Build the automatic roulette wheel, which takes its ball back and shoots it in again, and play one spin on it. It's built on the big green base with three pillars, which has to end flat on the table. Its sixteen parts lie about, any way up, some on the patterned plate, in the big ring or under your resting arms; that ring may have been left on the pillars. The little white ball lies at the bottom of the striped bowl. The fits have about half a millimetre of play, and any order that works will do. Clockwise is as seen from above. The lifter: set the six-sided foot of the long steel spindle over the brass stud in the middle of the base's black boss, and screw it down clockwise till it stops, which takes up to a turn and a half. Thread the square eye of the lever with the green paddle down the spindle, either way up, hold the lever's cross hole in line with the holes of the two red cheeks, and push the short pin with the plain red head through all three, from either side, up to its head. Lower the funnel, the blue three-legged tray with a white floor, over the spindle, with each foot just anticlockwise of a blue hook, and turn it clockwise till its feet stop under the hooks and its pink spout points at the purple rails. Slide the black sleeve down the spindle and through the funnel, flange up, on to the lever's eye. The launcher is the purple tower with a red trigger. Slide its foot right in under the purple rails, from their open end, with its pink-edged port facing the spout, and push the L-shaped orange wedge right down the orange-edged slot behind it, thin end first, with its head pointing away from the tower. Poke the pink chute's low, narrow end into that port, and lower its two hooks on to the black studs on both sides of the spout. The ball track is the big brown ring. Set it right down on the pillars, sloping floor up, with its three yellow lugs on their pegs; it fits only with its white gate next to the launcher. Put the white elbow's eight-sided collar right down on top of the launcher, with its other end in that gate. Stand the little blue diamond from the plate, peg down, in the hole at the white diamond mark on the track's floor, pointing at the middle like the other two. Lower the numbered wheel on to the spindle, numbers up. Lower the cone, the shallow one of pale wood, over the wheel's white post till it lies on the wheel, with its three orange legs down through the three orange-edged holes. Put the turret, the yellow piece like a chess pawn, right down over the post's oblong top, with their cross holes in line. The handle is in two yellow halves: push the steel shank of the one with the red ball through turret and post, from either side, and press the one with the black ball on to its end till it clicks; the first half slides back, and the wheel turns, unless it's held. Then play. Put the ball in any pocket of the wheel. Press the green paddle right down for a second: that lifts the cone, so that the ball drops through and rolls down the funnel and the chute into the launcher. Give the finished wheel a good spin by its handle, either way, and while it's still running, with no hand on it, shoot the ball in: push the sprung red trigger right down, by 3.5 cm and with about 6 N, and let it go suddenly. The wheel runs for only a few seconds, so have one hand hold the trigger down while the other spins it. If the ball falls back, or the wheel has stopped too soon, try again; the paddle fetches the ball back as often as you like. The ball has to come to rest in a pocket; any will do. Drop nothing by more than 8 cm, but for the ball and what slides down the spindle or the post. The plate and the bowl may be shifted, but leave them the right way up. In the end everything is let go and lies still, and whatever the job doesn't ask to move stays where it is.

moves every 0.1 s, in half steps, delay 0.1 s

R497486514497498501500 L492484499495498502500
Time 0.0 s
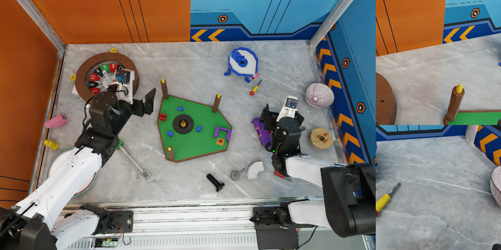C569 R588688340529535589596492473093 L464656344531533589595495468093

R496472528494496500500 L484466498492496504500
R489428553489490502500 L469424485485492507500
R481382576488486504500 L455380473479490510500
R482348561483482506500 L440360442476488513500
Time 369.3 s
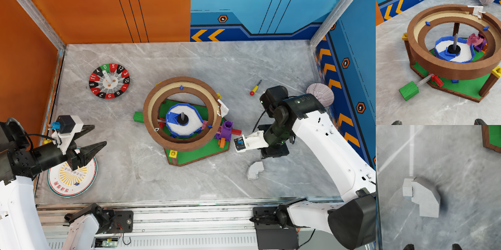C569 R562680293492598481485517597029 L442643299570544556564497423056

R528520481502476505500
R514508486501482504500
R507500488501488503500
R505498487499492502500
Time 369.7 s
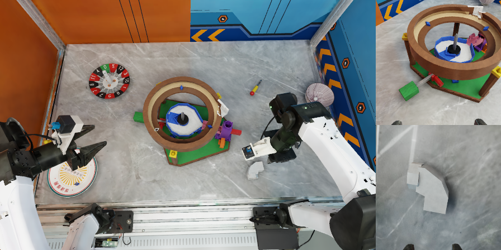C569 R567685291491598481475516595029 L442643299570544556564497423056

R504496484
R504496482
R504498482
R504498484
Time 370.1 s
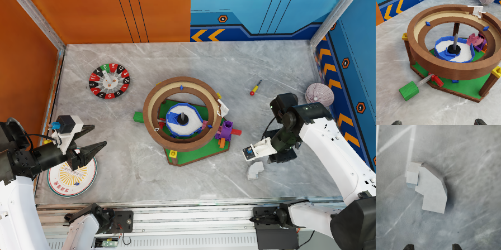C569 R567684291491598482473515595029 L442643299570544556564497423056

R502500488
R501500492
R500500494
hold
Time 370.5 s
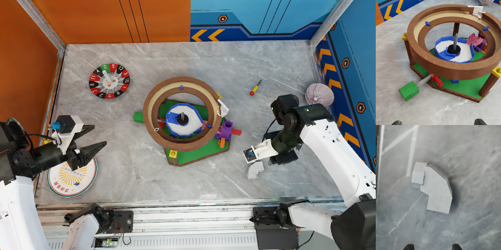C569 R567684290491598481472516595029 L442643299570544556564497423056

hold
hold
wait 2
R502508501
R506518500
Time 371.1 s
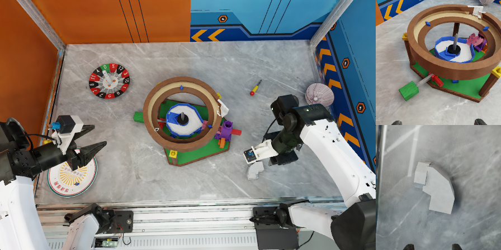C569 R567684289491598480472517594029 L442643299570544556564497423056

R509528499
R511532506
R509528512506498500500
R507524515508498501500
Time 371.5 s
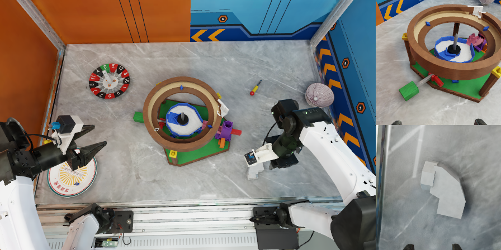C569 R569688286491597477473520594029 L442643299570544556564497423056

R505522517508496501500
R505516517506498500500
R505514517507498498500
R505516515507498498500
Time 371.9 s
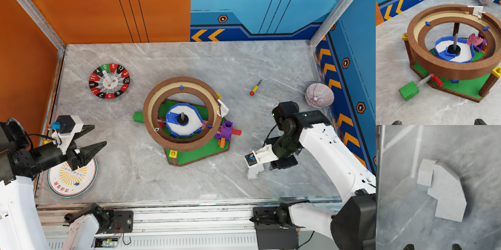C569 R570691287491597478473519594029 L442643299570544556564497423056

R507522511
R507518511
R506510513
R503506514504498499500
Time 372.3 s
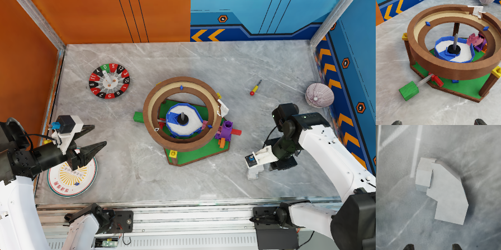C569 R570693286491597478473519594029 L442643299570544556564497423056

R502504513
R502504511
R502504511
R502504511
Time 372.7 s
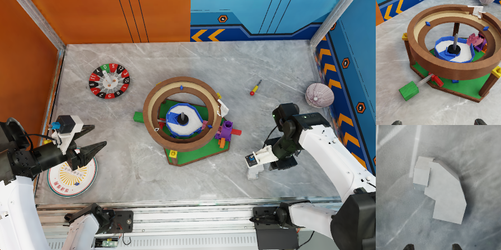C569 R570693287491597479473518595029 L442643299570544556564497423056

R501504509
R500502506
R501500504
hold
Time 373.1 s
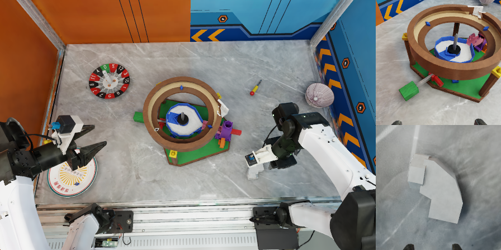C569 R571694288492598480472517594029 L442643299570544556564497423056

hold
R504494506505512498500 L514502497489502500500
R507490509508524496500 L530502494481504499500
R518478521517550494500 L559506485459506502500
R526466529527574491500 L576512479440502506500
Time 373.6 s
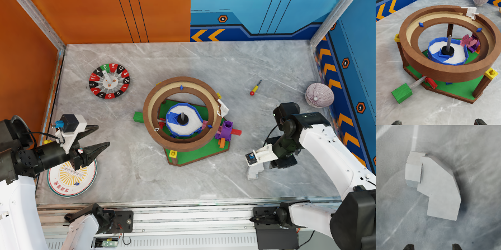C569 R571694288492598481478517596029 L446643298573546551560493421056

R534454536536592490500 L590512469427494514500
R536450536538604490500 L591516467418482521500
R541450534537610497500 L587522477419466530500
R541450532538614501500 L583528490420452539500
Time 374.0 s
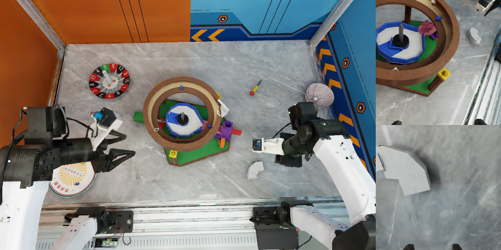C569 R577687293493600501520500598029 L466642290575562524551469420056

R545448529538614506500 L583542507429440549500
R544446527542612509500 L581550523438434554500
R547444528544610514500 L585560523455430558500
R549440529548610515500 L587560517470430559500
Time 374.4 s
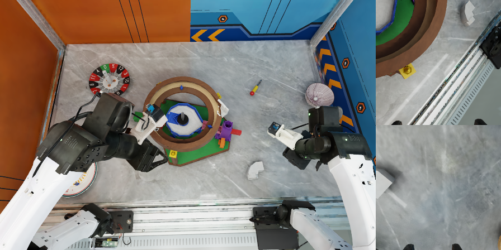C569 R584679296498597522568485572029 L485648286556583503568455442056

R553436530550606520500 L592556498488434555500
R557430531554602522500 L595554490500434553500
R563420532559598524500 L596556482511438546500
R562412533564592523500 L597556478520440539500
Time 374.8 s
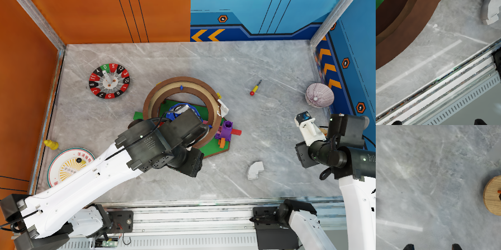C569 R592670297508591540595481525029 L506657280532595501588471462056

R563404532566586522500 L602558490530442528500
R562396529569580521500 L610556502536444519500
R552404527560564516500 L617560517541448511500
R539410527553550511500 L623564524544450503500
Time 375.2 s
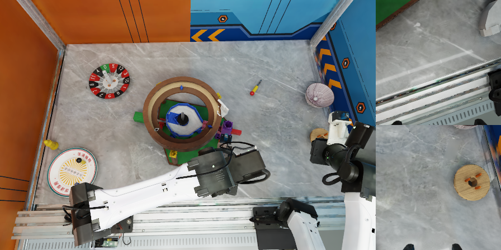C569 R601662297520582553597490479029 L527667271517598512596486477056

R526426529543530505500 L618572520544454497500
R518438528534518500500 L619574513545458493500
R514446526529510498500 L600574513542462490500
R510448525527506495500 L587572513540468489500
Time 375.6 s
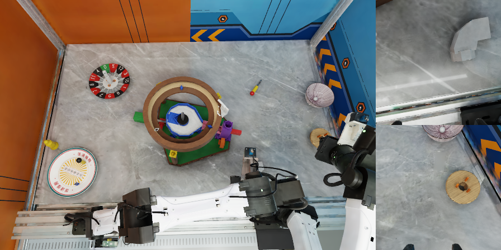C569 R604658297525578558593498464029 L548681269513595528599488492056

R510448525525504494500 L550562531532474493500
R510448525525504494500 L532550548527480495500
R510456525521502495500 L511530557523484496500
R508466520517502495500 L505518555520488497500
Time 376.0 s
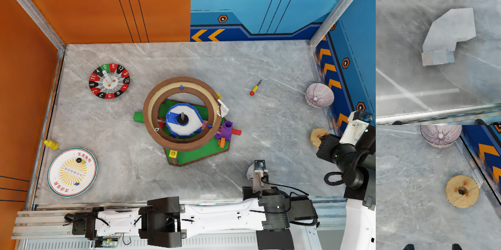C569 R605655299526575561592499462029 L558693266514592537599486499056

R504480512512502496500 L498510546518490498500
R500490506505500498500 L491512537516492504500
L486512531515492505500
L486508531515492505500
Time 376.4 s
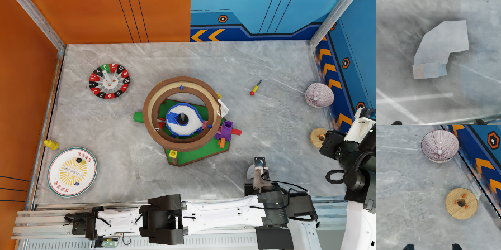C569 R606651301528570566592500460029 L560694269516591538598482500056

L486508531515492505500
L485508531515492505500
L486508527514494507500
L488508521511496506500
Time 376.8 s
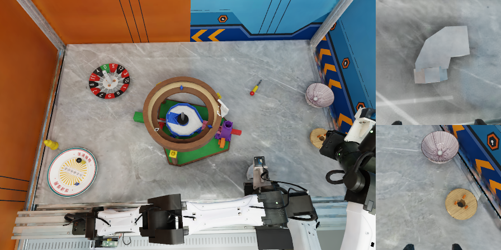C569 R606651300528570566592500460029 L559694270515590541598483501056

L493504514507498505500
L495500507
hold
hold
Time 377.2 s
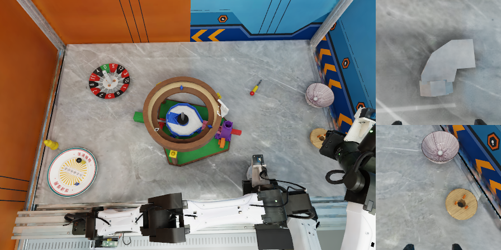C569 R606651301528570566592500461029 L559695273513588545599484502056

hold
L501496498
L501496498
L503496497
L503496499
L503496499
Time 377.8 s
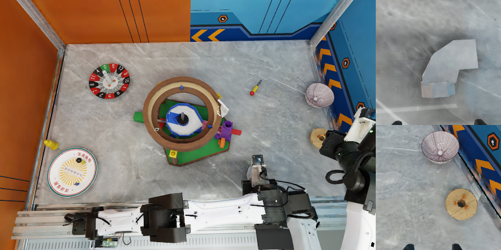C569 R606651301528569566592500461029 L558695273513588545599485502056

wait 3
L502504501
L501508504
L503518510
L503528514
L502538513
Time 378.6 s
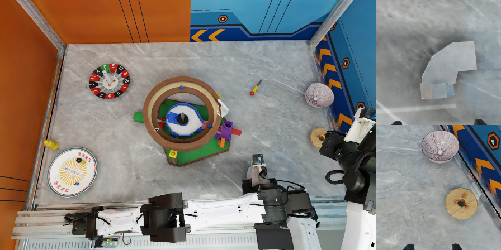C569 R605651300528570566592500461029 L559695274513588545599484503056

L502548513
L502550511
L503544510
L504538508
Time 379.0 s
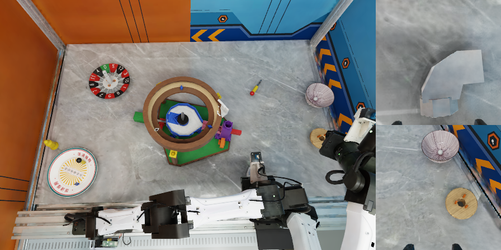C569 R605651300528570566592500461029 L559700276512588545599485503056

L504532506
L505530504
L502532505
L501534504
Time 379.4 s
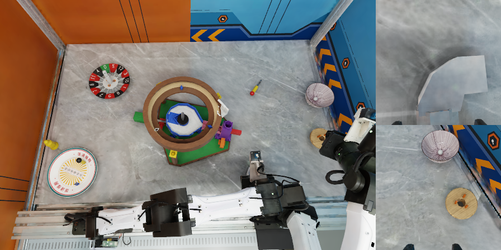C569 R605651300528570566592500461029 L559702278513588546599484503056

L499530502
L498526499
L499522497
L497520497
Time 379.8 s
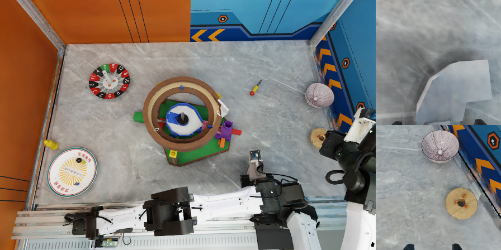C569 R605651300528570566592500461029 L560704279513588546599484503056

L497518497
L497518497
L499514497
L501508498
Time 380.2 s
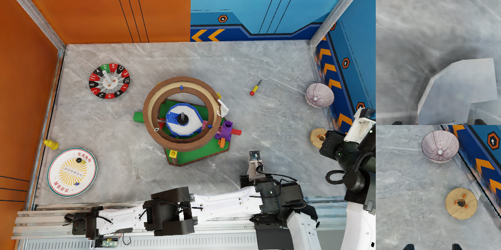C569 R605651300528570566592500461029 L559705278512588545599485503056

L498506499
hold
hold
hold
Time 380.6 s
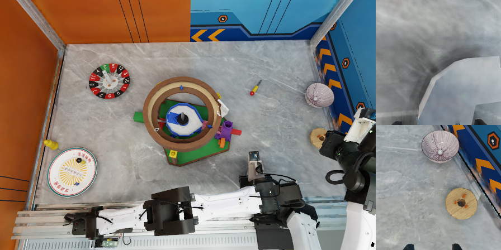C569 R605651300528570566592500461029 L559707278512589544599485502056

hold
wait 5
L500498500501500503460
L500498500501500503460
L502496501502500501464
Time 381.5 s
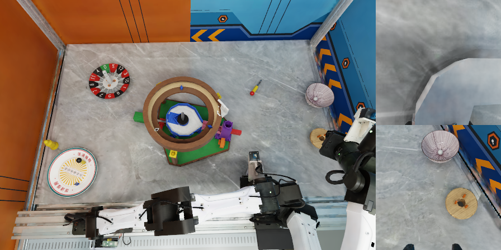C569 R605651300528570566592500461029 L559706278512589544599485502037

L502498501500500500465
L502498501500500500465
hold
hold
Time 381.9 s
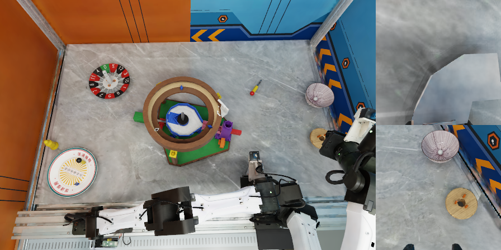C569 R605651300528570566592500461029 L559706278512589545599485502036

hold
hold
hold
R488496509501498509500 L500490500
R477494517500496517500 L500482500
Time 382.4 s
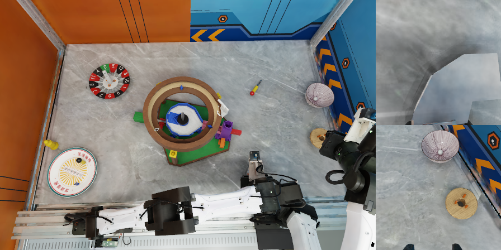C569 R605651300528570566592500461029 L560706278512589545599485502036

R448486537499494538525 L498458499
R424482551497490556525 L496436499500502500490
R400480557492490574513 L491408507506516500490
R388480555487492583500 L484388515513528500490
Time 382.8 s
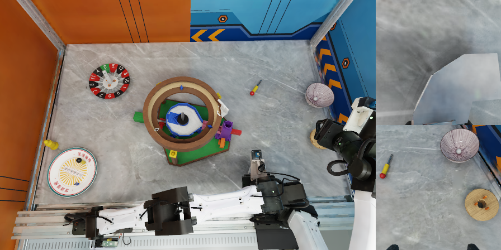C569 R599648307514574566593514465053 L560702278513589545599485501036

R377480545480494589500 L483370536527548501490
R373478539474496588500 L488350555539564499490
R370476529468498588500 L494346574556574499490
R368476524460500587500 L501354584566580499490
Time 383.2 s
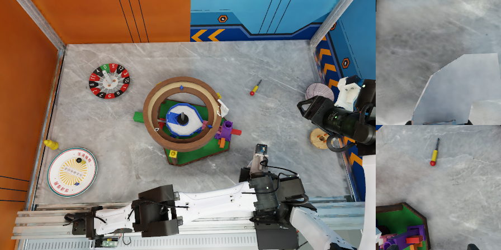C569 R583644318481579559582545466053 L556689282518586548597492477036

R368478518451500587500 L496362582575578504490
R367474513444502584500 L495360579582576509490
R369474508436502581500 L485352576588568511490
R370472501431502579500 L476344572591562512490
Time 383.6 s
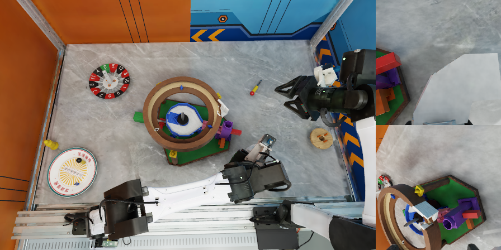C569 R564640326451576543561565455053 L551676293533573560580512442036

R372472494426502575500 L459340566597552514490
R376470491420502573500 L448340562598546517490
R377468487414500567500 L434344553599536521490
R380466486408500564500 L423344547598528523490
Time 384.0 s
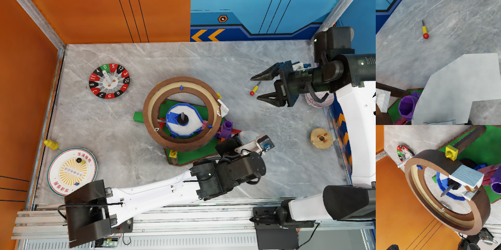C569 R545636330428566520540564434053 L541664302543553573555549433036

R385470482407498557500 L412350538597518525490
R391472477402498554500 L402354530597512527490
R405476474416498544500 L390362522594504528490
R418482474430500534500 L382368514592498529490
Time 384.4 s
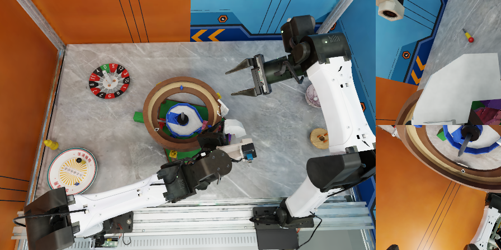C569 R527634331413550496528542414053 L526652308544530585531583454036

R443486475451500525500 L384378521589490530490
R461490484468502518500 L389388530586486532490
R480500491476502513500 L409406558581482529490
R491504490481500510500 L427422578575480527490
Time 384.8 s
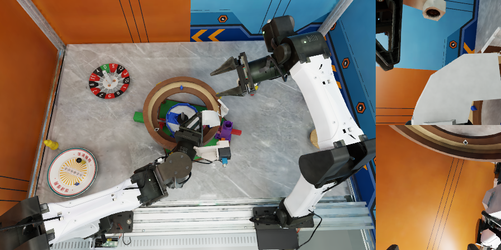C569 R517632329409541488525528407053 L509645313537508593507599489036

R496496488488500510500 L453428570562486516490
R497496484488498509500 L475440551550494510490
R498496482488498509500 L491440514537504499490
R499494480488498509500 L498438495529508489490
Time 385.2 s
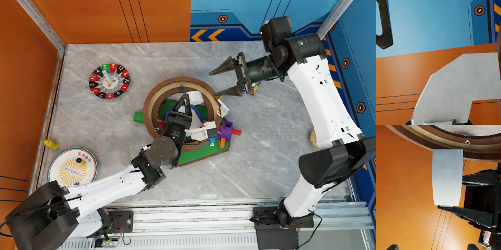C569 R517633330409540488523526406053 L500643327526494596486599510036

R500494483489498507500 L499440485523508483490
R500490487494498504500 L499450485519508483490
R502488490 L497456484515508482490
R501490492 L498460487512508483490
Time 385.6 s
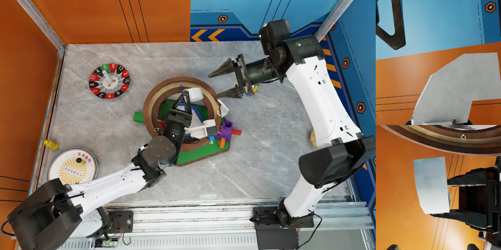C569 R516633329408536486523522405053 L500640327527488596485598516036

R502492494 L496466488512506485490
R501494496 L495468490510504484490
L495472492509502488490
L494476494506500489490
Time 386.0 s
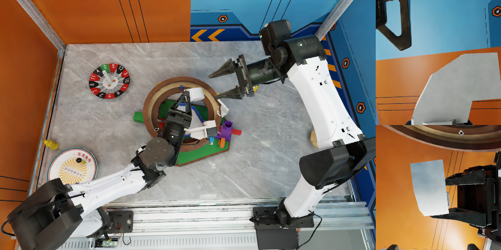C569 R516632327408536485523521405053 L501638327529484594489597520036

L495484496503500492490
L497490497
hold
hold
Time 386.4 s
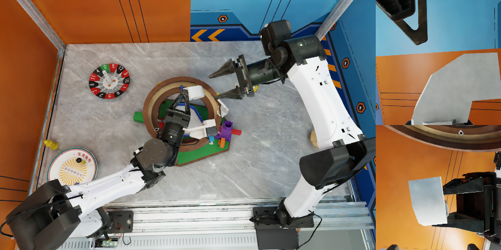C569 R516632327408536485524521405053 L500635326529481594493597522036

L500504500
L500504500
hold
L500504500
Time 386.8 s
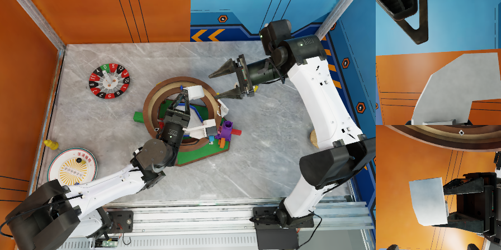C569 R516632327408536485524522405053 L500635326529481594494597522036

L500504500
L500504500
L500504500
L499506502
L499504502
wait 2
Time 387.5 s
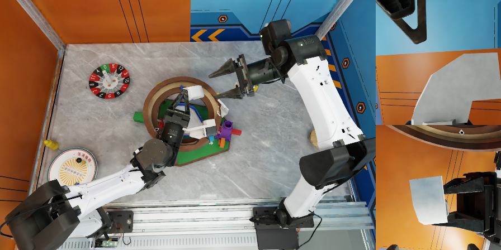C569 R516632327408536485524522405053 L500636326529481594493597522036

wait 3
R495504502503500499500
R491504501
R481508499507498498500
R474512497508498495500
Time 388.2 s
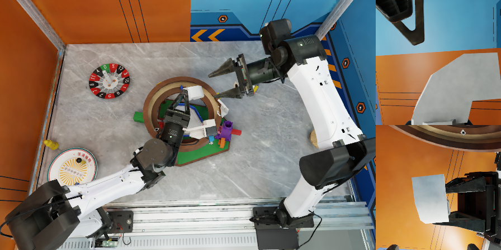C569 R516632328408536486524524406053 L500636326529482594493597521036

R470516495511498493500
R470518495511498493500
R474516497510500495500
R477514498508502496500
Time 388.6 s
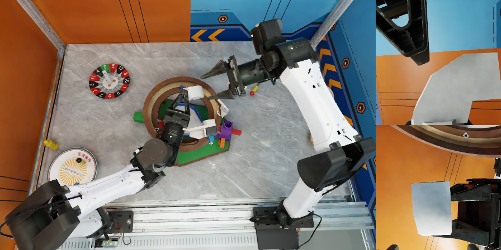C569 R511633327409538485527528408053 L500636326529482594493597521036

R481512499506502496500
R485510501506502496500
R485510499
R486512497
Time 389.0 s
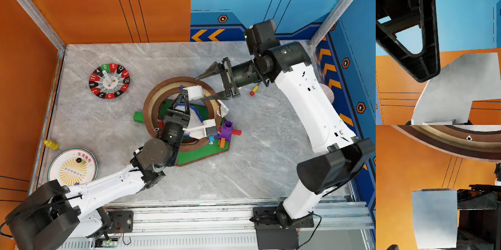C569 R507635327409539485528531409053 L500636326529482594493597521036

R484514496
R489510496
R494504498
hold
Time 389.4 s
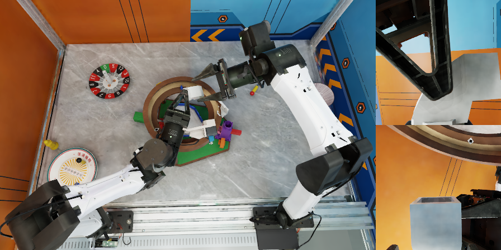C569 R505636327409540485528531409053 L500636326529482594493597521036

R501502496
R501502496
R502502494
R501502496
